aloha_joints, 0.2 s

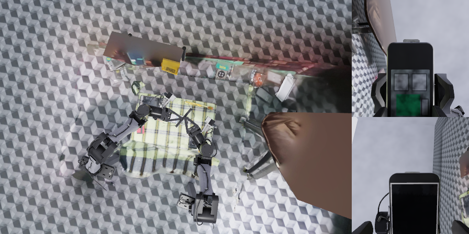R joints 16 104 51 55 -36 85, 446 -81 218, 63 78 1, 7 -4 -100, 83. L joints -24 126 78 54 58 -92, 441 -42 214, 13 -99 4, -7 3 100, 47. Camera 380 -46 1331, 5 2 -100, 35 -94 0
[-0.419, 2.197, 1.367, 0.948, 1.011, -1.604, 0.51, 0.271, 1.823, 0.886, 0.957, -0.621, 1.484, 0.90]

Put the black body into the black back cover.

[-0.419, 2.197, 1.367, 0.948, 1.011, -1.604, 0.46, 0.282, 1.840, 0.909, 0.944, -0.586, 1.483, 0.91]
